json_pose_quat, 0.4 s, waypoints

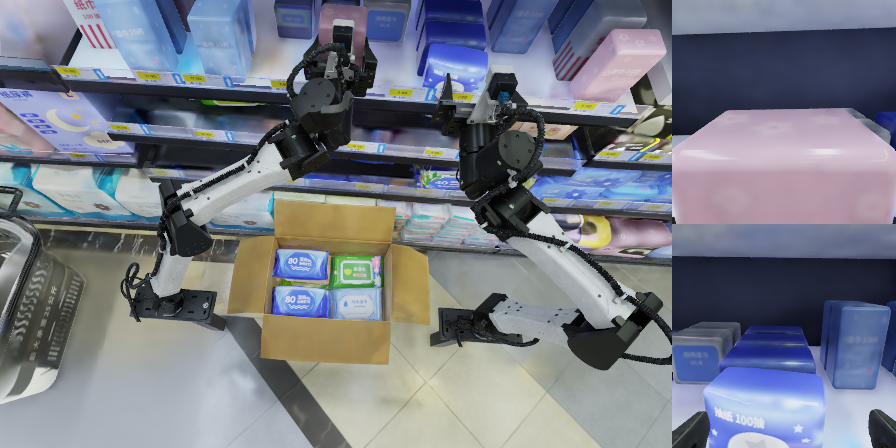R 338 -238 495, 98 0 18, 0 -100 2, 93. L 414 -1 494, 98 0 19, 0 -100 -3, 80. Camera -149 -21 966, 39 1 -92, 7 -100 2
{"right": {"position": [0.338, -0.238, 0.495], "rotation": [0.006, 0.641, 0.006, 0.768], "gripper": 0.093}, "left": {"position": [0.414, -0.001, 0.494], "rotation": [0.008, -0.638, 0.010, -0.770], "gripper": 0.080}}

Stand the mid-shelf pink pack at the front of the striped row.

{"right": {"gripper": 0.094}, "left": {"position": [0.403, 0.019, 0.548], "rotation": [0.010, -0.610, 0.011, -0.792], "gripper": 0.061}}
